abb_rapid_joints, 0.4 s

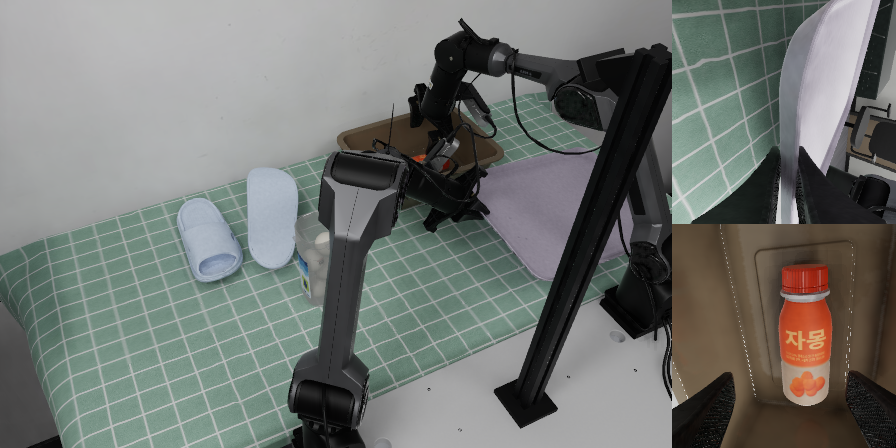R joints 19 125 -110 0 66 113, 474 -151 115, 23 7 -97, -97 9 -22, 72. L joints -42 114 -71 -77 46 24, 239 -121 111, -14 -78 -60, -10 -60 80, 8. Camera -393 477 872, 65 -32 -69, -44 -90 0
T_ROB_R: MoveAbsJ [19.0,124.7,-109.9,-0.5,65.9,112.8], vmax, fine, tool0;
T_ROB_R: g_MoveTo 72.5;
T_ROB_L: MoveAbsJ [-41.8,114.0,-70.7,-77.3,45.5,24.4], vmax, fine, tool0;
T_ROB_L: g_MoveTo 8.1;

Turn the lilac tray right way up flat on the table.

T_ROB_R: MoveAbsJ [19.1,130.1,-110.2,-0.7,65.7,111.6], vmax, fine, tool0;
T_ROB_R: g_MoveTo 72.3;
T_ROB_L: MoveAbsJ [-40.2,126.2,-74.3,-83.5,52.9,30.7], vmax, fine, tool0;
T_ROB_L: g_MoveTo 0.0;
